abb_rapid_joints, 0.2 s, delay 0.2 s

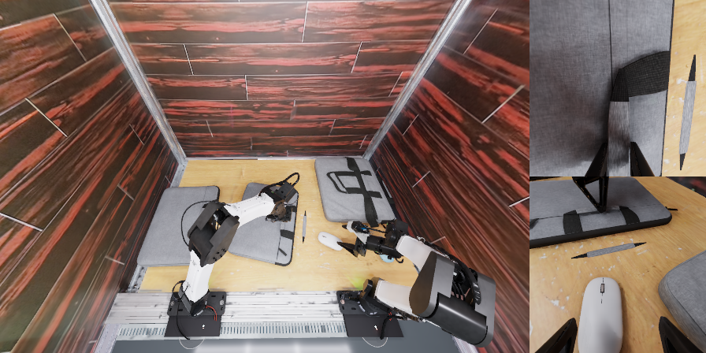R joints -30 76 26 -35 -59 -90, 220 -267 74, 47 72 -52, 86 -51 8, 77. L joints -45 119 85 -38 5 -33, 318 -25 44, 17 -28 -95, -24 -94 23, 18. Camera -46 59 801, 63 0 -78, -1 -100 -1
T_ROB_R: MoveAbsJ [-30.0,75.6,25.7,-35.4,-58.8,-89.6], vmax, fine, tool0;
T_ROB_R: g_MoveTo 76.7;
T_ROB_L: MoveAbsJ [-44.8,118.5,85.4,-37.9,4.5,-32.6], vmax, fine, tool0;
T_ROB_L: g_MoveTo 17.7;

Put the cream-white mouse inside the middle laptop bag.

T_ROB_R: MoveAbsJ [-31.4,77.0,24.7,-40.5,-58.7,-93.7], vmax, fine, tool0;
T_ROB_R: g_MoveTo 77.7;
T_ROB_L: MoveAbsJ [-44.8,119.0,85.7,-39.0,4.6,-32.6], vmax, fine, tool0;
T_ROB_L: g_MoveTo 0.0;
